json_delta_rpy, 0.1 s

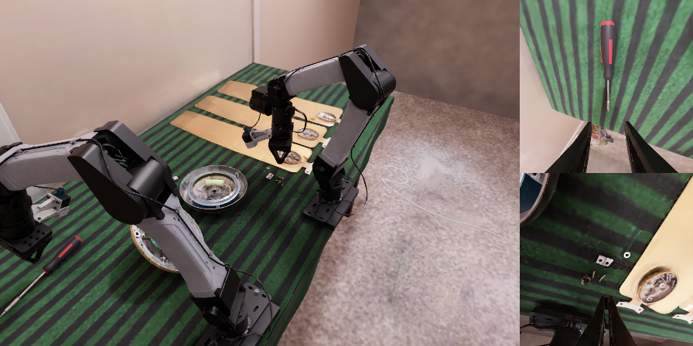R 183 -254 69, 0 0 -100, 41 -91 0, 7. L 418 386 123, 27 10 -96, -94 -18 -29, 46. Camera -240 488 700, 43 -65 -63, -83 -56 0

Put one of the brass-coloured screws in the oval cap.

{"right": {"position": {"x": 3.5, "y": -24.6, "z": 0.0}, "rotation": {"roll": -0.1, "pitch": -0.1, "yaw": -6.4}, "grip": 0.00}}
